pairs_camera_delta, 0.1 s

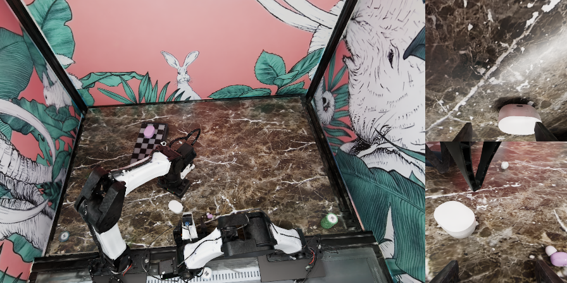R -83 303 951, -9 -52 85, 99 -10 5, 73. L -147 195 983, -6 59 81, 87 42 -25, 61. Camera 986, -1 -56 -83

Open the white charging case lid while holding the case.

R: position x=+0 y=+0 z=+0 rotation rx=-0.1 ry=+0.0 rz=+0.1 grip=+1 | L: position x=+4 y=+13 z=-14 rotation rx=-6.8 ry=-2.7 rz=+0.6 grip=+1
